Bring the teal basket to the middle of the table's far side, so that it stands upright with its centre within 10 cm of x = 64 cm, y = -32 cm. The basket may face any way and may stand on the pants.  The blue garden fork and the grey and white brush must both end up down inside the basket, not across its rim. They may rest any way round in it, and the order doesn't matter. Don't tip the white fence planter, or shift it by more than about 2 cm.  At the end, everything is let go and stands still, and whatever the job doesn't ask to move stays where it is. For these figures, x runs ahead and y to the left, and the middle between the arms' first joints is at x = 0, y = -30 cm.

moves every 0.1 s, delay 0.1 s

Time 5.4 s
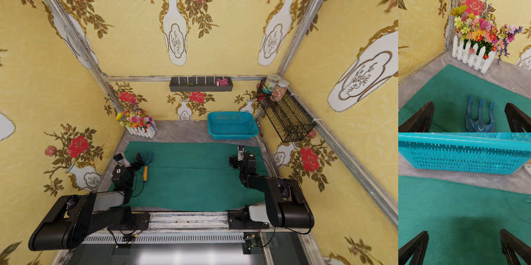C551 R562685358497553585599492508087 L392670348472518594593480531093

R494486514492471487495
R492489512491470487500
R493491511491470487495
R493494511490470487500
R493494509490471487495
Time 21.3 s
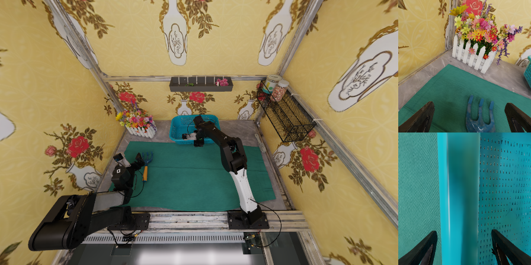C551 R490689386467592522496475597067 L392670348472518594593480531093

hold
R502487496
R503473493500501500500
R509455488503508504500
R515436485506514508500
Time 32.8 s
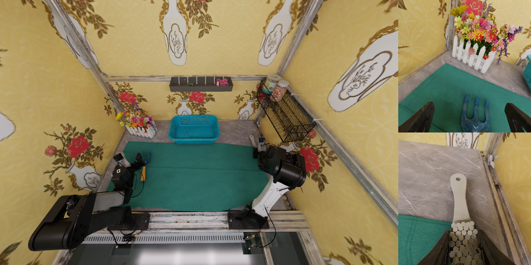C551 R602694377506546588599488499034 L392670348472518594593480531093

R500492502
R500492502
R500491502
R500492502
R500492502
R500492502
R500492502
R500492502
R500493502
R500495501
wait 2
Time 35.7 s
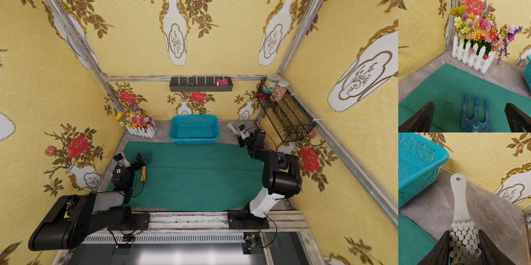C551 R564670390471542586586472543034 L392670348472518594593480531093

R468484509499485496490
R468489507498485496490
R466494507496485495490
R459491510496483494490
R466496508497485496490
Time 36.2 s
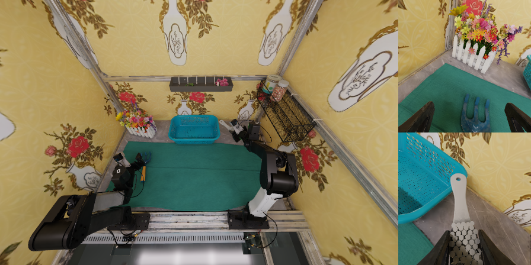C551 R550660395459541581576466556034 L392670348472518594593480531093

R467506507494485496490
R466515507492485496490
R458514510491483495490
R465512506493485496490
R465514505493485496490
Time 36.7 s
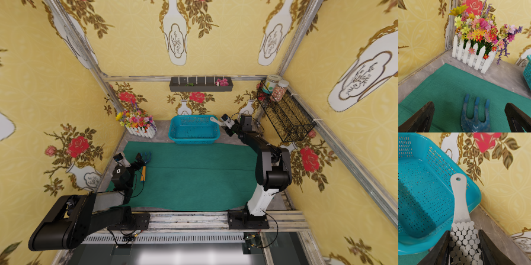C551 R536656401448545573563463568034 L392670348472518594593480531093

R465519505492484495490
R457521509492482495490
R464521504492485496490
R466526501492485496490
R467529501492484496490
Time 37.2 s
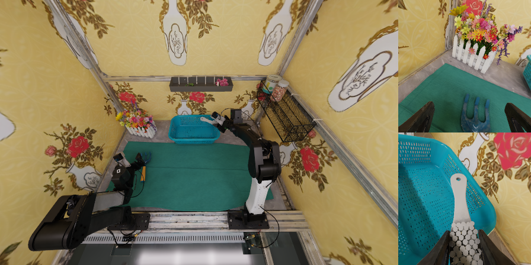C551 R523658404440550563550462578034 L392670348472518594593480531093

R461532506492482496490
R467530502492485497490
R468535498491484497490
R470539496491484496490
R466542500491482496490
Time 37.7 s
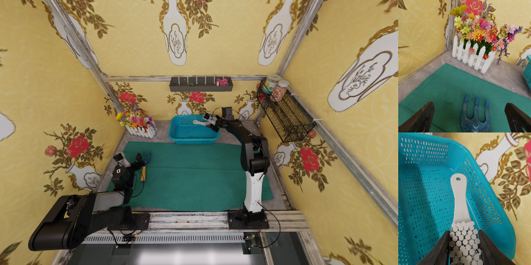C551 R510664408433555551535462586034 L392670348472518594593480531093

R473539496491485497490
R474543492491484497490
R476545491490483497490
R474547494491481498490
R478544491491484498490
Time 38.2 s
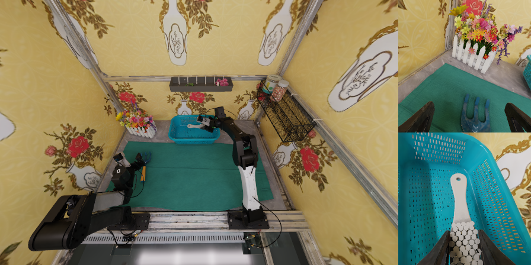C551 R500674412429559538519464591034 L392670348472518594593480531093

R481545486489488499490
R485540485490492500490
R486534489492494501490
R487532491492495502490
R489530493493495502490
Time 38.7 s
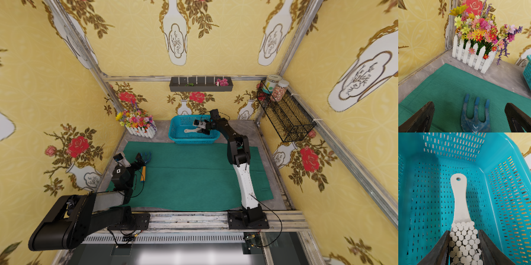C551 R494684410428563529511469594034 L392670348472518594593480531093

R490527494494496502490
R492525494494496502490
R493520494495497502490
R493521494495497502490
R494523494495497502490
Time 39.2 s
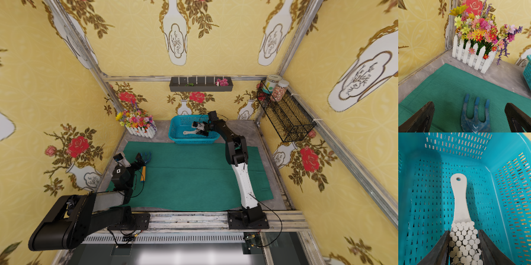C551 R492687410427563528510469595034 L392670348472518594593480531093

R494526493494497502490
R495527492493497502490
R496526492493498502517
R496523491493498502517
R496521491493498502516
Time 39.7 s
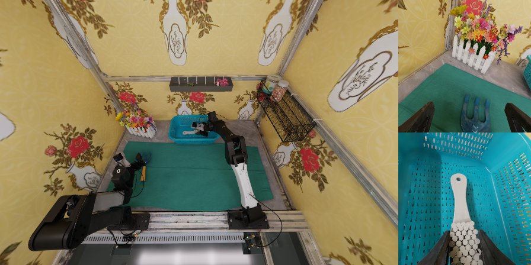C551 R491688411427562529510468594048 L392670348472518594593480531093

R497522490492497501500
R497523489492497501500
R498523489492497501500
R498523489492497501500
R498523489492497501500
R498523489492497501500
R498522489492497501500
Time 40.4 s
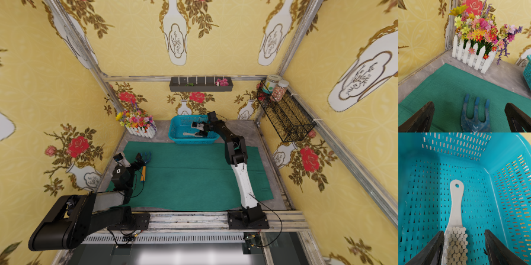C551 R491688411426561528510468594049 L392670348472518594593480531093

R499521490492498501500
R499514493494499500500
R499505495497499500500
R499503496
R499503497
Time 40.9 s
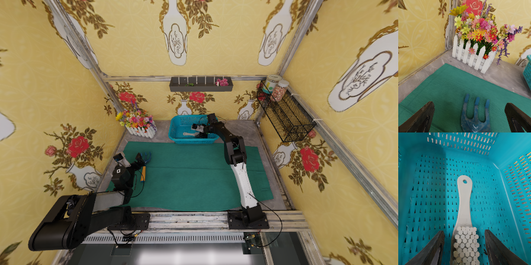C551 R491693410426562525509472596049 L392670348472518594593480531093

R499503497
R499503497
R499503497
R499503497
R499503497
R500503497
R500503498
R500503499
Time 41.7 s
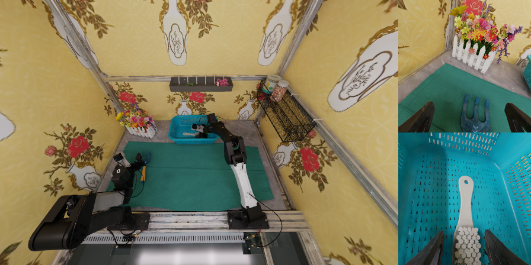C551 R490693409426563524508474596049 L392670348472518594593480531093

R500503499
R500502499
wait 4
R501488499499502501500 L502503498496501500500
R501475499499505501500 L504505495491502501500
R504460497498508501500 L506507493487502501489
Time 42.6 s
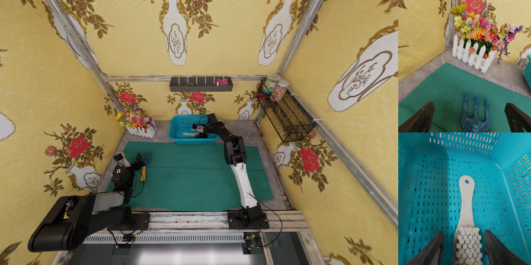C551 R490693409426563523509475596049 L392670347472520594593480532093

R507446496498510501500 L507511493483503501489
R510432497501512501500 L508519493479503501494
R516429495502513501500 L508525490476503502493
R522436491501513500500 L509526489476503502493
R527445490500514500500 L508523488477504502495
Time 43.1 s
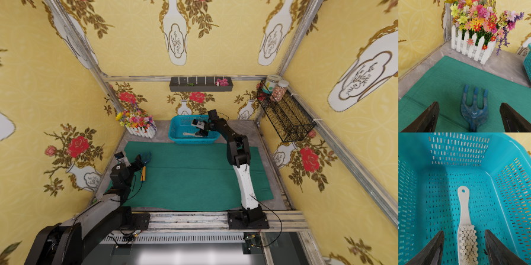C551 R492677405427562528519479596049 L395671345476535591594486530076

R534455488500514500506 L507520488477503502492
R540462485500515499506 L506517487478503503493
R545463486501515499500 L508515487479503503500
R547465487503515500507 L506514486480503503492
R546467486504515500506 L505513486480502503492
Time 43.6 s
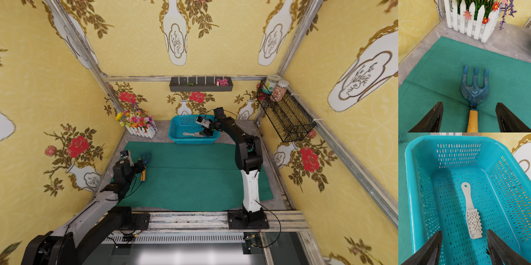C551 R503666396430564533531485594058 L399677342480555581596494528067

R546472484504514500500 L504512487481502503500
R545476483504514500507 L505512487480502503493
R546479483504514500507 L504513486480502503493
R546481482504514500500 L504512485480502503500
R546482483504514500500 L504512485481502503500
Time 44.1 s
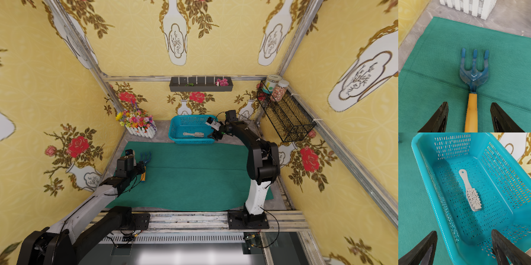C551 R517663387434564540542488590067 L401680339482570569597501525056

R546484482504514499500 L505511485481502503500
R543486483504513499500 L504510486482501503500
R533487488504510499500 L502507488486501502500
R528489490504509499500 L500505489488500502500
R525491491504508499500 L500505490489500502500
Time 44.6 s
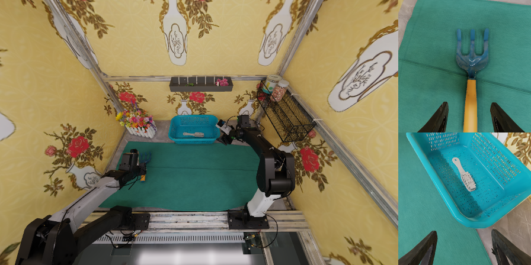C551 R532661379440564547554489584067 L403683335482582554598508520056

R524492490503507499500 L502504492490500501500
R523490492504507499500 L502503493491500501500
R520489494504506499500 L501502494493500501500
R516490493504505499500 L501501495494500501500
R515490494504505499500 L501501495494500501500
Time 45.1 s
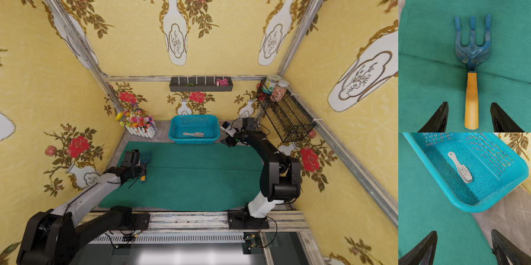C551 R538662375442565550558490581067 L404685333482586547598511518056

R515491494504505499500 L502501495495500501500
R515491494504504499500 L501500496495500500500
R515490495504504499500 L501500496495499500500
R511490496504503499500 L500500497496499500500
R508490497504503499500 L501499497497499500500
